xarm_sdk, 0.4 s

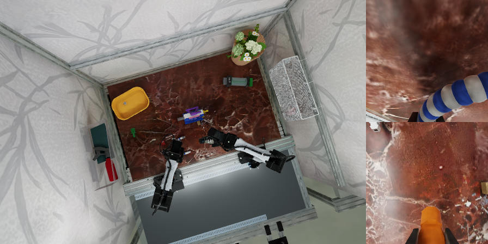R 198 -35 91, 10 40 -91, 99 -13 5, 25. L 141 169 31, -11 -25 -96, 90 -43 1, 15. Camera 285 116 1378, 5 -1 -100, -27 -96 0
right.set_servo_cartesian([197.8, -35.0, 91.0, 176.9, -23.8, 83.9])
right.set_gripper_position(230)
left.set_servo_cartesian([141.4, 169.2, 30.7, 179.3, 15.9, 64.0])
left.set_gripper_position(134)

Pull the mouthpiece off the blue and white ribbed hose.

right.set_servo_cartesian([201.1, -75.5, 68.2, 179.7, -7.4, 84.6])
right.set_gripper_position(130)
left.set_servo_cartesian([141.8, 169.4, 30.1, 178.2, 15.9, 64.4])
left.set_gripper_position(0)
